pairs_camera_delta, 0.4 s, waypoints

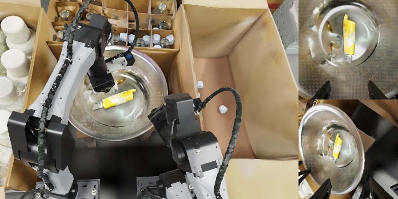R 32 60 657, -26 -16 95, 53 80 28, 61. L -152 -57 717, 0 35 94, 42 85 -32, 60. Camera 1143, 13 -37 -92

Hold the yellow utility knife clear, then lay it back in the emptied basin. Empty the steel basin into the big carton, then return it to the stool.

R: position x=+8 y=+27 z=+10 rotation rx=-6.3 ry=+3.0 rz=-2.6 grip=+1 | L: position x=+0 y=-3 z=-14 rotation rx=+1.8 ry=+0.9 rz=-0.1 grip=+1
